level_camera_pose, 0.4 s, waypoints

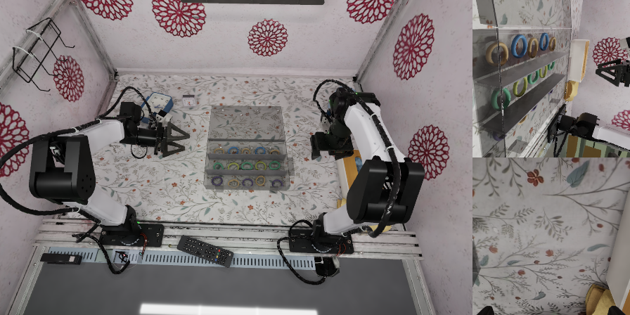R 286 694 409, 0 100 -1, 100 0 -2, 71. L -180 696 465, 93 36 8, 36 -93 5, 72. Camera 831, 0 86 50, 100 0 0
R571673352500600499600500498071 L455674366593536508536407505072

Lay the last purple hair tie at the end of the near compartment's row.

done
